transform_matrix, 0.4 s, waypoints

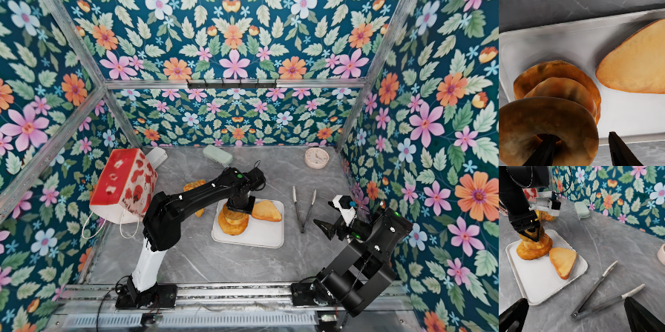R 216 -320 214, 66 67 -35, 71 -71 -1, 92. L 290 -29 100, 10 -2 -100, -25 -97 0, 52. Camera -115 -55 884, 63 -1 -77, -1 -100 0
right matrix: 0.249 0.709 0.660 0.216 0.241 -0.705 0.666 -0.320 0.938 -0.006 -0.346 0.214; gripper: 0.092
left matrix: 0.963 -0.252 0.096 0.290 -0.251 -0.968 -0.022 -0.029 0.098 -0.003 -0.995 0.100; gripper: 0.052

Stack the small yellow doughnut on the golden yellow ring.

right matrix: 0.249 0.709 0.660 0.216 0.241 -0.705 0.666 -0.320 0.938 -0.007 -0.346 0.214; gripper: 0.093
left matrix: 0.961 -0.254 0.107 0.288 -0.251 -0.967 -0.044 -0.032 0.115 0.016 -0.993 0.142; gripper: 0.060
